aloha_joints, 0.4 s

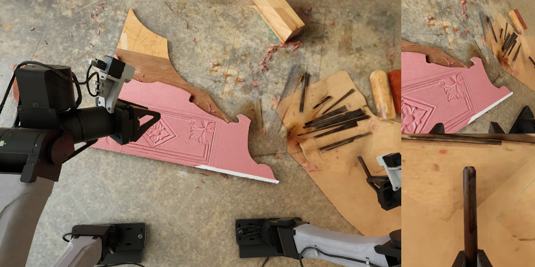R joints -79 107 71 -53 -24 -99, 137 -545 52, 42 6 -91, 33 -94 9, 10. L joints -4 72 65 -48 46 2, 290 92 240, 34 -74 -58, -48 -67 56, 41. Camera 145 14 702, 21 -7 -97, -2 -100 6
[-0.071, 1.255, 1.130, -0.835, 0.805, 0.041, 0.45, -1.379, 1.865, 1.245, -0.922, -0.421, -1.730, 0.11]

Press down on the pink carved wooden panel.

[-0.071, 1.255, 1.130, -0.835, 0.805, 0.041, 0.45, -1.399, 1.914, 1.192, -0.932, -0.416, -1.772, 0.00]
